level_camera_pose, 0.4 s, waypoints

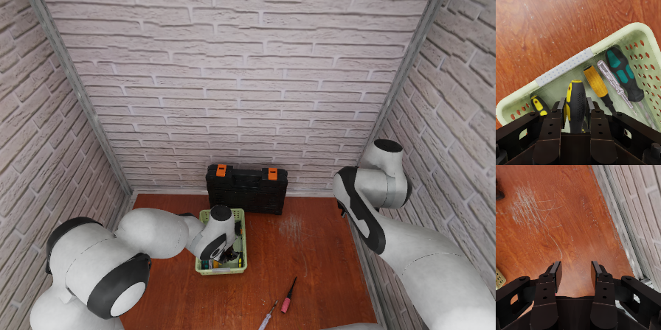R 370 782 505, 0 100 -1, 90 -1 -43, 36. L -84 1060 480, -2 100 0, -89 -2 45, 22. Camera 1157, 1 73 69, 100 -1 0
R592695376500600499590499457036 L479765370498600500411498545022

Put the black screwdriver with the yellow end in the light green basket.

L481772371500600499412501547000
